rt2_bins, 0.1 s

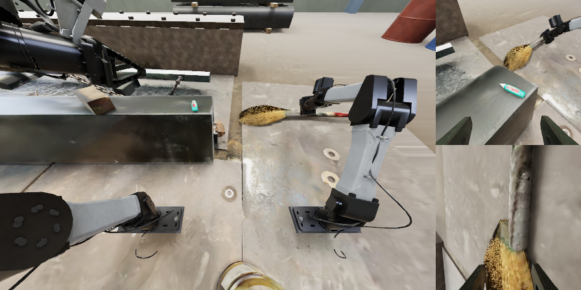R 596 -459 123, 64 -21 -74, -77 -8 -64, 47. L 279 272 479, 64 -64 -42, -70 -71 1, 71. Camera -47 69 602, 60 0 -80, 0 -100 0

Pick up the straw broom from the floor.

0 132 124 117 129 129 127 121 128 128 128 128 128 128 63
